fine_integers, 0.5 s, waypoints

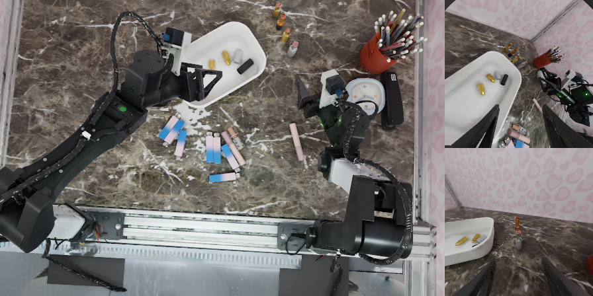R 407 -260 103, 90 37 -23, 38 -93 -1, 69. L 382 -2 174, 48 -74 -48, -37 -66 65, 69. Camera 130 -51 998, 10 0 -100, 6 -100 0
40712,-25969,10308,-22466,-4261,-17693,6862,38174,-170,17369,21643,-1750,7819,6928

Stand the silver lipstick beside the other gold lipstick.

40556,-25935,10618,-22393,-4336,-17771,6977,38225,160,18470,21451,-1722,8109,7008
